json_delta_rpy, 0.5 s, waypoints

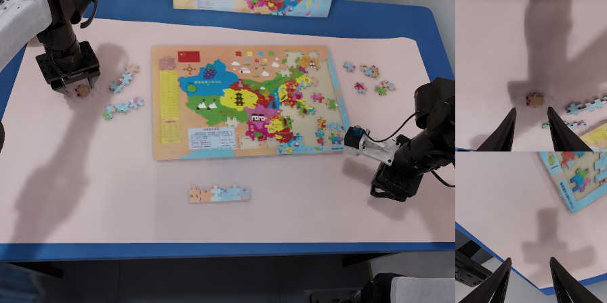R 234 -397 71, 0 0 -100, 82 -58 0, 60. L 466 214 26, -4 1 -100, 45 -89 -2, 49. Camera 15 0 700, 41 -13 -90, -5 -99 12

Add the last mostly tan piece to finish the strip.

{"right": {"position": {"x": 0.1, "y": -0.1, "z": 0.0}, "rotation": {"roll": 0.0, "pitch": -0.1, "yaw": 0.0}}, "left": {"position": {"x": 5.1, "y": 1.1, "z": 8.0}, "rotation": {"roll": -0.8, "pitch": -1.7, "yaw": 0.5}, "grip": 0.51}}
